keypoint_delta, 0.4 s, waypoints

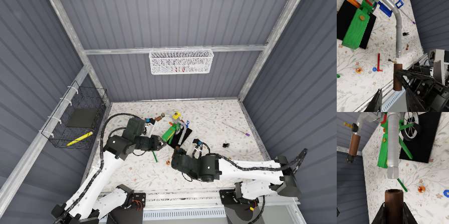R 37 685 300, -36 59 72, 67 70 -25, 22. L -38 623 313, 70 66 28, 71 -64 -29, 34. Camera 898, -1 77 64, 100 1 0

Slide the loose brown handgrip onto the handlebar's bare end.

R501499505515516495485484506 L500499501503498498496504501
